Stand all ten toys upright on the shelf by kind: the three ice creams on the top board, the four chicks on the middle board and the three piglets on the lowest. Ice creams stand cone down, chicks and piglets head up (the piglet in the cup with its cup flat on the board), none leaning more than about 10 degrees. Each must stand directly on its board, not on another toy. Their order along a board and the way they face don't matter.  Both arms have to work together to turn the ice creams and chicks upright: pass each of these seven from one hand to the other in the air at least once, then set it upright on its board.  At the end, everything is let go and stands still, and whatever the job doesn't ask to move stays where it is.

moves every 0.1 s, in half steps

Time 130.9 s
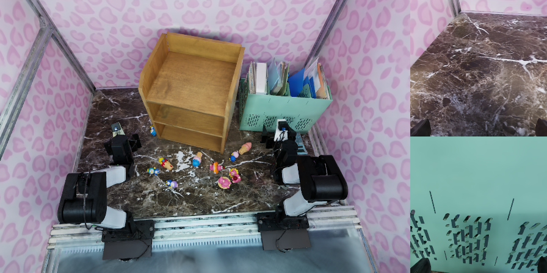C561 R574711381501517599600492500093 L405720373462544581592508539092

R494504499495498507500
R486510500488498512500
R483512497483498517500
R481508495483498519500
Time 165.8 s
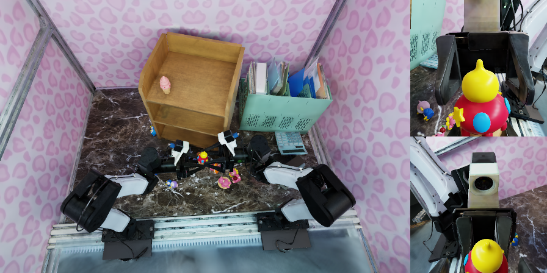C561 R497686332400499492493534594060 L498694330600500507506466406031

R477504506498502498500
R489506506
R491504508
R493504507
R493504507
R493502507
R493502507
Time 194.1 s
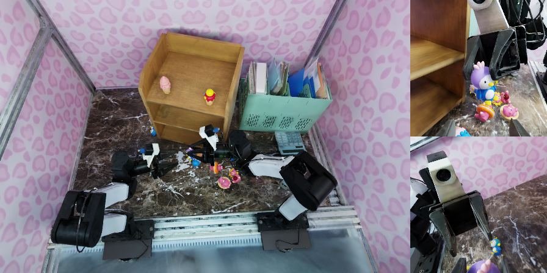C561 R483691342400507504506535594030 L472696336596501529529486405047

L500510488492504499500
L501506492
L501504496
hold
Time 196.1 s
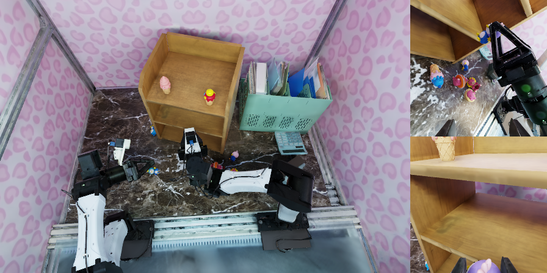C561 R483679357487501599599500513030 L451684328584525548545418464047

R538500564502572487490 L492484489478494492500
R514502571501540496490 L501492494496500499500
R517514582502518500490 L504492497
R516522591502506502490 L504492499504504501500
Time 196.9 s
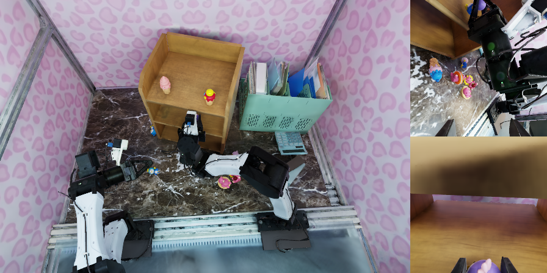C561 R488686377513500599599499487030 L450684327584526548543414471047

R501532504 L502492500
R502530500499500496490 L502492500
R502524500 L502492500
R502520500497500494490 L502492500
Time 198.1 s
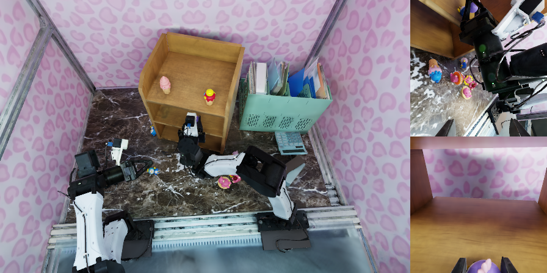C561 R488688378513500599599499487030 L451683327584526548544415469047

R502506500
R502506500
R502506500
R502504500
R502506500
R502506500
R502506500
R502506500
R502504500
R502504500
R502504500500500498515
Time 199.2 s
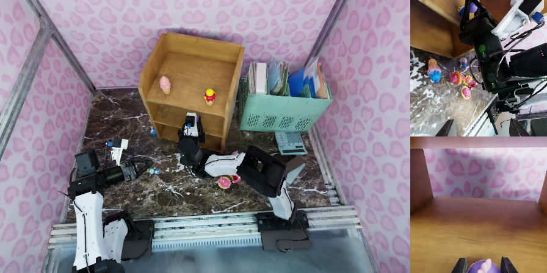C561 R488688377512500599599498488030 L451683327584526547543415469047

R500506500500500498515
R500504502500500498513
R496488503503500506500
R494482503504500511500
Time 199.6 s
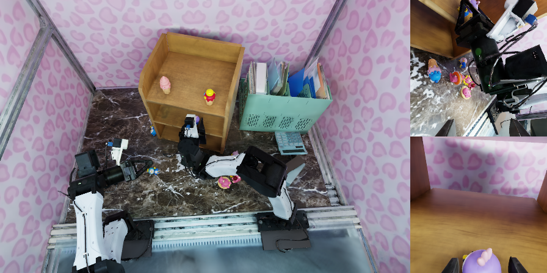C561 R488691377512502599599492488043 L451683327584526547543415469047

R494482503504500511500
R496482503504500511500
R496482501504500510500
R499484492504502510500
R503486485503504508500
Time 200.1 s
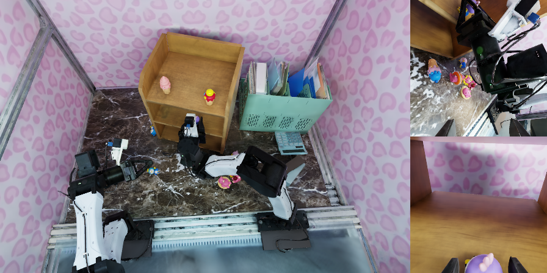C561 R488690377512502599599494488043 L451683327584526547543415469047

R505490471501504504500
R505492460500506500500
R506488440
R511482425500506498500
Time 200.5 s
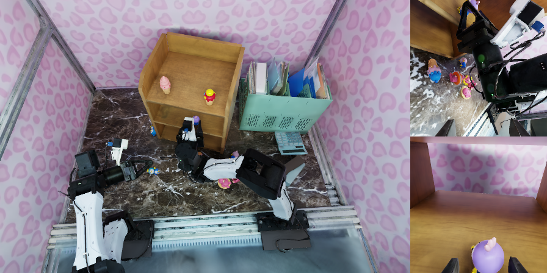C561 R486690372512501599599495488043 L451683327584526547543415469047

R500470409498496498500 L499502504498500502500
R489460400497486496500 L498506511495498505500
R499470415494466487500 L499520518489496516500
R518490432487452474500 L500536524485494529500
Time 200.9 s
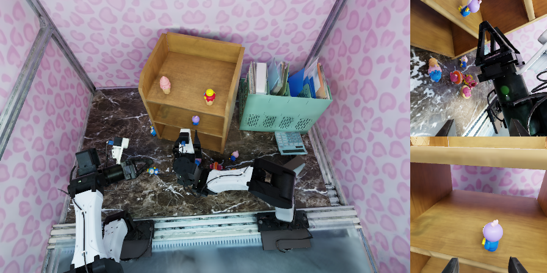C561 R484684357500502600600493500043 L451683328584529546545415471047

R547522443477430461500 L517564540477496553507
R557542443466410455500 L527588552470498574507
R569552443456410459500 L544602567477496591508
R573556442449414462500 L547606581489488601500
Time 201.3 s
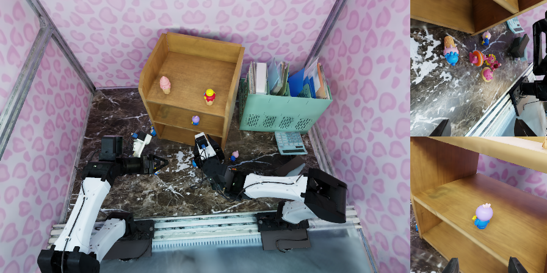C561 R496683350465517592591481538043 L463695331574561528567430475057

R561546441446426469500 L554600588514480603506
R554542438445432473500 L557588595534472600500
R551548430439440478500 L558582589552468586505
R554542426434444483500 L561582583562466576500
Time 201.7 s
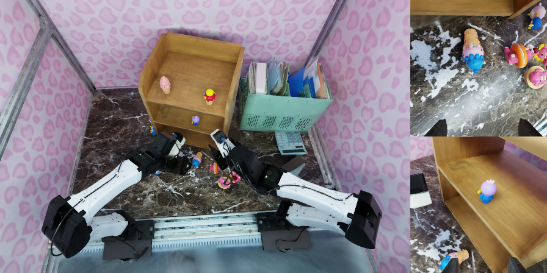C561 R507683346444540573575487564043 L480713336540587530589471465063

R557530419426448497500 L546568563559470557500
R562522412420452506500 L535554549550474540500
R565518407410458522500 L507520539534480522500
R564514403405464537500 L489504528521486513500
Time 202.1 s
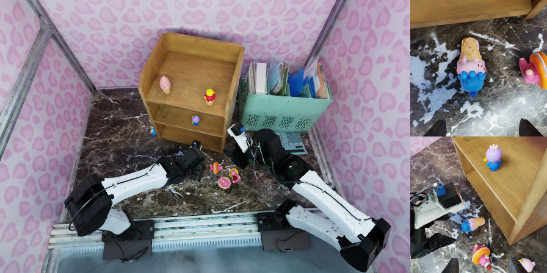C561 R520683341433557548566516573043 L488724338521587544593496464064

R563506410408474557500 L480492524513488506500
R560492414413484572500 L483492519511490504500
R556484425430494585500 L487492517511492504500
R553488434443504591500 L487492517511492504500
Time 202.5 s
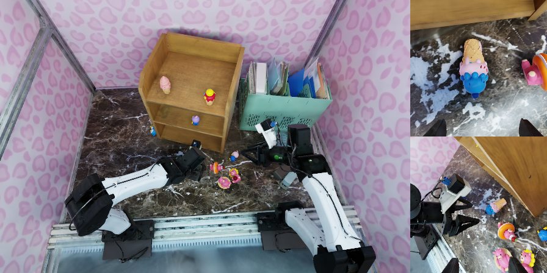C561 R536683338418546534557561555043 L487724339520587545593497465064

R540500452462508572500 L485492517511490504500
R529500470478510551500 L487492517511490504500
R508496478489500530500 L488492514511492502500
R497498480493496519500 L492494512508494501500
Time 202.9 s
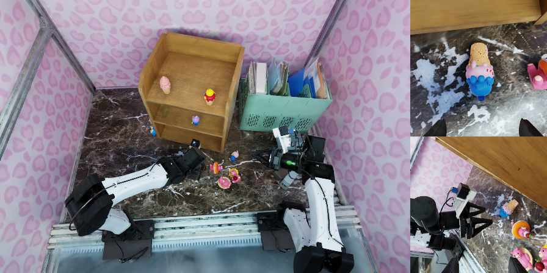C561 R543684336413531538546577543043 L486723340518586548594499467064

R490500479494492513500 L495496507504496499500
R491502481496494511500 L494498503
R493504483495494509500 L496500499
R493506483495496509500 L497502496
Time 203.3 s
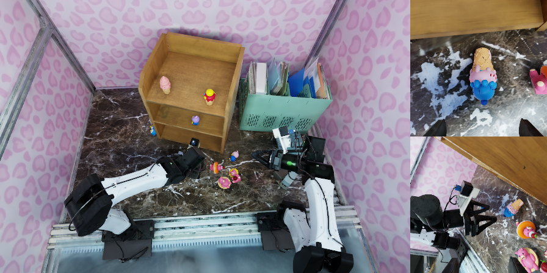C561 R542683335411528536543579543043 L486722341517585550595500468064

R496504487497496507500 L497504496
R496504490 L497506496
R499500496 L497506496
L499502496
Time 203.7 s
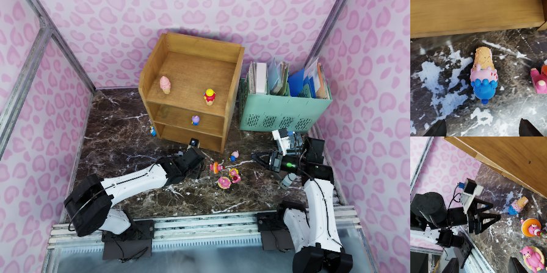C561 R542683334410526535540581543043 L486723341517585550595500468064

hold
hold
hold
L512504512501500496500
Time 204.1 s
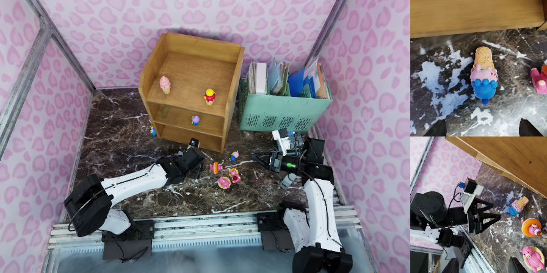C561 R542683334410526534540581543043 L486723341517585550595500468064

L523508526503500491500
L529524538501500492495
L534542543499504496495
L534556541498504498500
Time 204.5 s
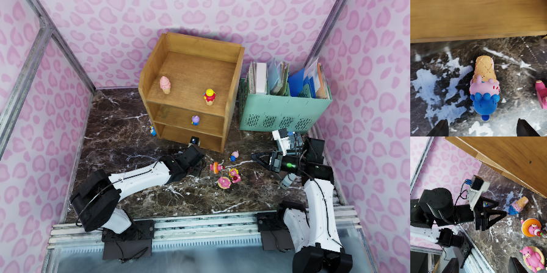C561 R542684334410526534540581544043 L487728345517585550596498471060

L532558541500506498500
L527548540502504498500
L523544537502504500500
L518530523500504502500
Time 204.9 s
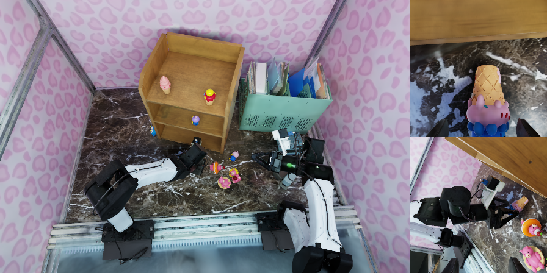C561 R542684334410526534540581544043 L488736349516586549596499471060

L516520509500502502500
L515508505
L516502507
L512504508
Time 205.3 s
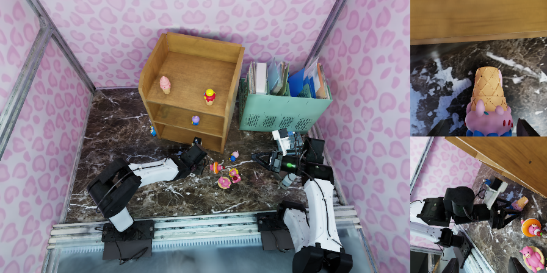C561 R542684334410526534540581544043 L488738350515586549596499471060

L512504508
L512504508
L511504506
L509504506
L507502503
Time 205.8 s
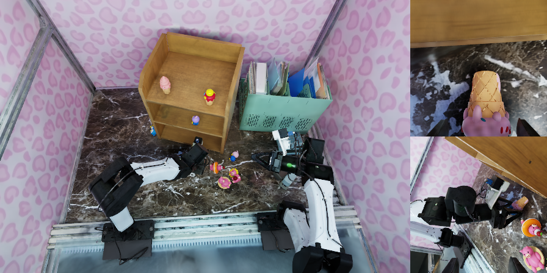C561 R542684334410526534540581544043 L489738351515586549596499471060

L504500501
hold
hold
hold
hold
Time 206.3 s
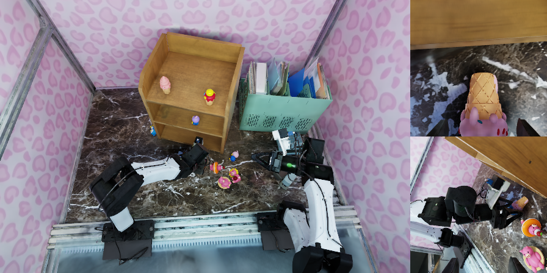C561 R542684334410526534540581544043 L489738351516586549596499471060

L500500500500500500460
L500500500500500500460
L500500500500500500460
L500500500500500500462
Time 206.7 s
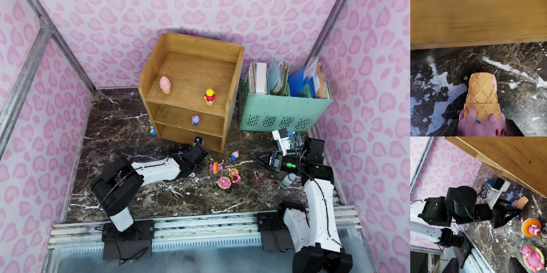C561 R542684334410526534540581544043 L489738351515586549596500471039

L500500500500500500462
L500500500500500500462
R494506511512496488500 L499486492496500501490
R487512521526492475500 L497474482492498501490
R472520525540484464500 L490450475487494496490
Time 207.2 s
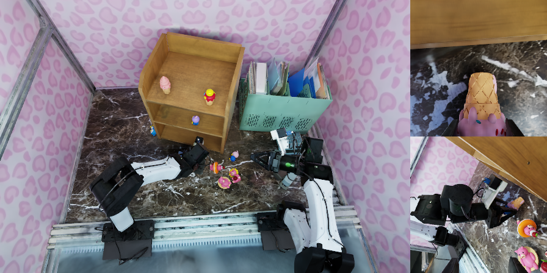C561 R540685334411530534544576549043 L489737350514587548596500471039

R458524526552476458500 L480428469484488493490
R448524527560474459505 L484412466478478478490
R442522530566474460505 L490408465470468467490
R439512533575478464500 L494428465460460458490
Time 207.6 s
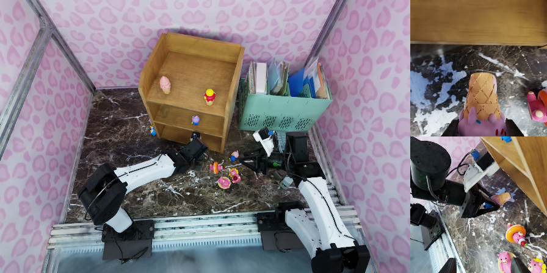C561 R530689334412540526545552573047 L489724348519588543597489480039

R436504538582480471500 L492446465452454456490
R432498540586486479500 L491456461445450455490
R428492541589490484500 L493456461443448453490
R424484540590494494505 L497444458438442448490
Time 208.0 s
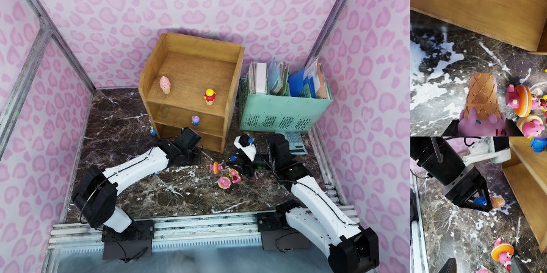C561 R518694335413542527537518591048 L488719346529591529594468509039

R423474538592498502505 L498436456433438445490
R427470537585502509500 L500428455427434444490
R429464533582504514500 L502424455423434443490
R434460530573508520500 L502418455421434443490
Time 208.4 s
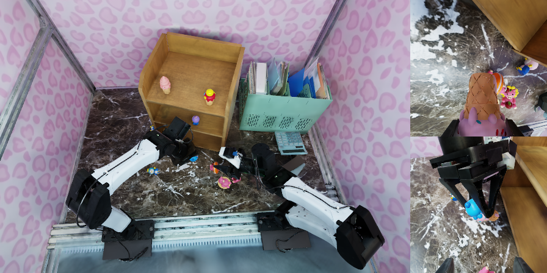C561 R507699335412534534531487594051 L487710345544589514574455549039

R437460523567508523500 L502412453419436443490
R449464519552508521500 L499406458423442444490
R456468514544506521500 L497400460425446444490
R472464513527506518500 L497426470446462457490
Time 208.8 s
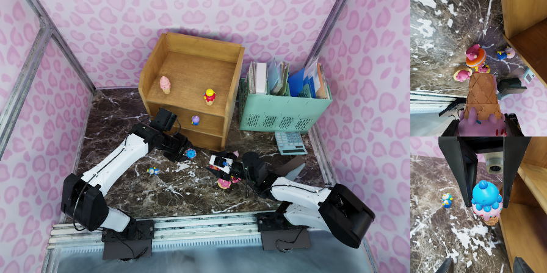C561 R499702335411525539531470590051 L485700343562579505543461581039

R481464507515502516500 L500450476464476470490
R489460508509502515500 L504470477478490481490
R491466506506502513500 L504476477483496487490
R492470503506502511500 L502478479488498488490
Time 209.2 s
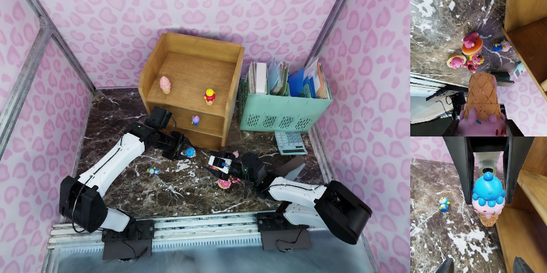C561 R499701335411522540532468589051 L485698343566575503535466587039

R492472503506502509500 L502480479490500490490
R492474503506502509500 L503480481492500491490
R492474503504502510500 L501480482492500491490
R492476503504500510500 L499482484493500493490
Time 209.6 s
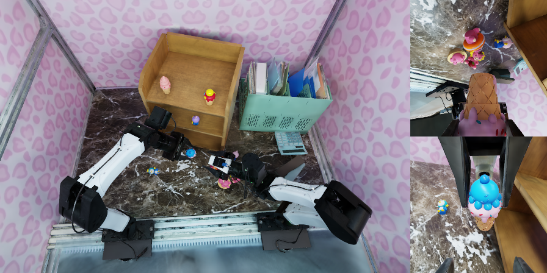C561 R498700335411520540533467589051 L485697341568574501534468588039

R494482503503500506500 L500486488495500495490
R496488503 L499492494
R496492503
R496494503
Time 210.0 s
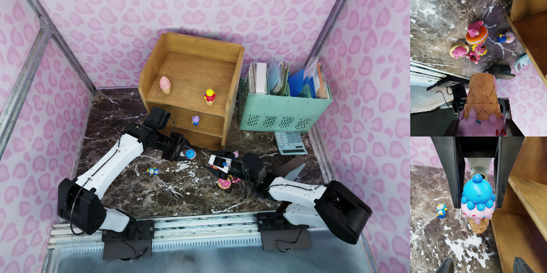C561 R498698336410518541533467588051 L485696340569572499534469589039

R496494501
hold
hold
hold
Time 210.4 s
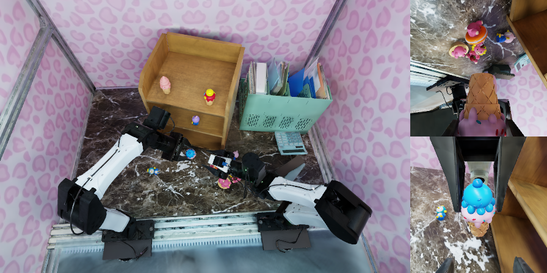C561 R498697336410517541533466588051 L485695340569572499533469589039

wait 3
R502504500
R502504500
R502504500
R487494506501502504500
R471484511501506508500
R454484514501504508500
R446480518504504510500
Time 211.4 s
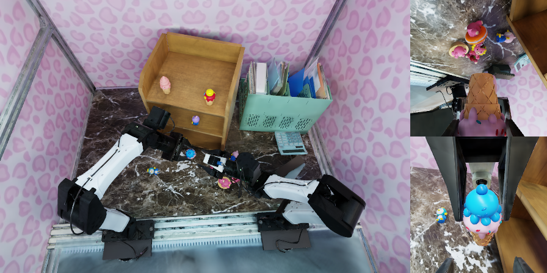C561 R492698336410518541534468588051 L485695340569572499533469589039

R447486522506504509500
R451492523505502507500
R457494520505502505500
R461492519505502505500
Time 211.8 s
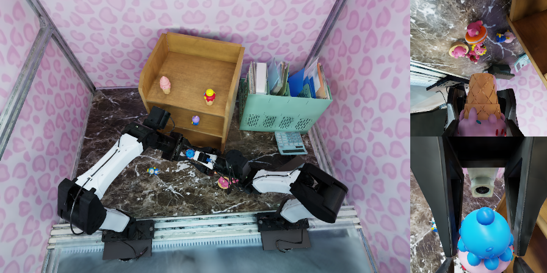C561 R484699340411518541534467588051 L485695340569572499533469589039

R474496513503500504500
R487506508500498500500
R497504505
hold
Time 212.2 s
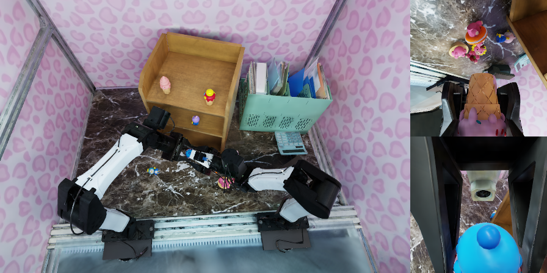C561 R482700341411518541534467588051 L485695340569572499533469589039

hold
hold
hold
hold
hold
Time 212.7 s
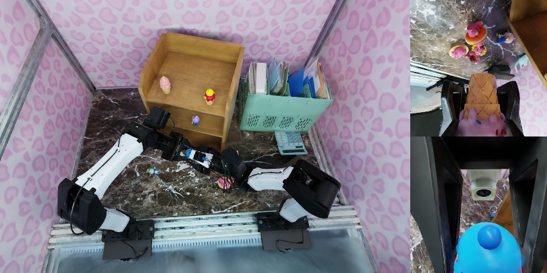C561 R482701341411519541534467588051 L485696340569572499533469589039

R498496498
R500496498
hold
hold
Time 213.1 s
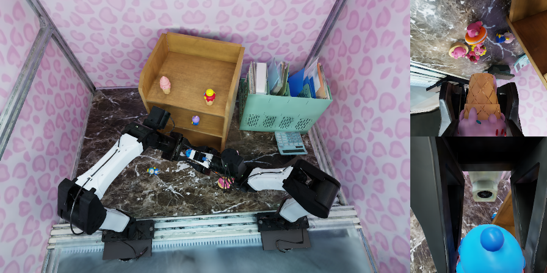C561 R481700340410518540533467588051 L485695340569572500533469589039

hold
R500500500500500500460
R500500500500500500460
R500502498500500500467
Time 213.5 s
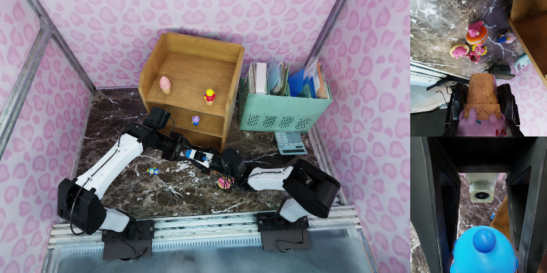C561 R482700341410518541534467588034 L485696340569572499533469589039

R500502498500500500467
R500502500500500500467
L500500502502500500518
L500500502502500500518
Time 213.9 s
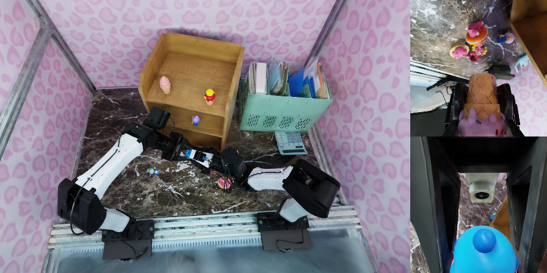C561 R482700341410518541534467588034 L485695340569572500533469589047

L500500502502500498516
hold
L499502494
L499504492
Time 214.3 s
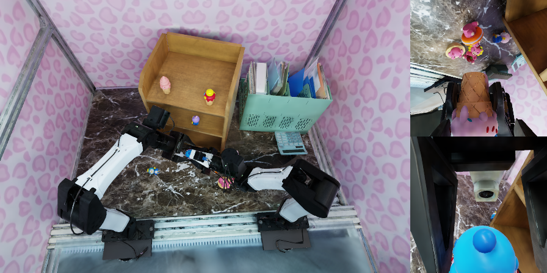C561 R481700341410518541534467588034 L485695341570572501533467589055

L496502489
L494502487496502503500
L491494485496504501500
L487488484496506499500
L476476482496506499500
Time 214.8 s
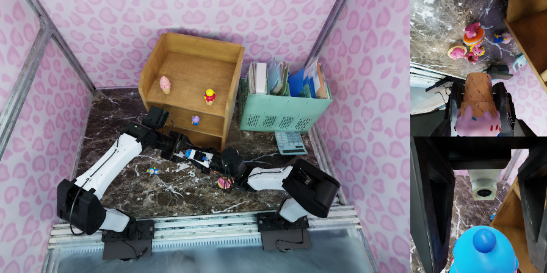C561 R481700341410517541534467588034 L484695341569572500533468589055

L472464477495508497500
L459450477495506497500
L451444476493506497500
L459454487496502499500
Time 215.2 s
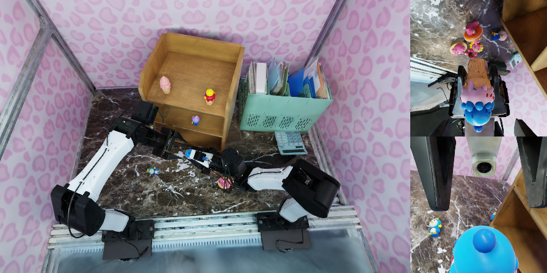C561 R481700341410517541534467588034 L477687341570572502532466589055

L470468493496502501500
L486486490
L496494489494504501500
L500500488494504501500
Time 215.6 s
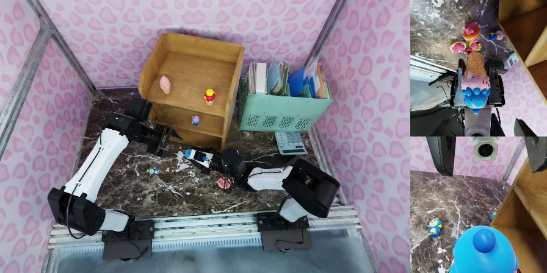C561 R481700341410517541534467588034 L474684341569572503532466588055

L500502490494502499500
L501502492
L501502494
L501502494
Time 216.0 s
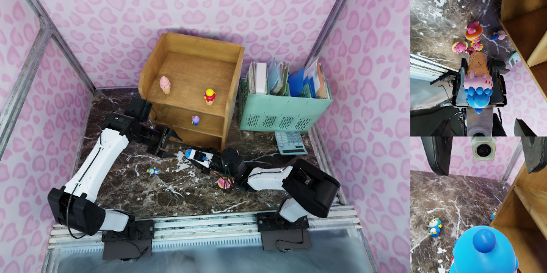C561 R481700341410517541534467588034 L474684341569572501533467588055

L501500496
hold
hold
hold
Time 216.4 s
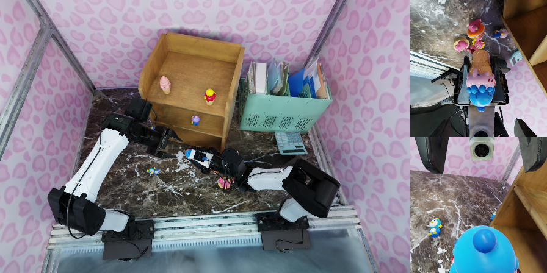C561 R481700341410517541534467588034 L474684340570572500533468589055

hold
hold
hold
hold
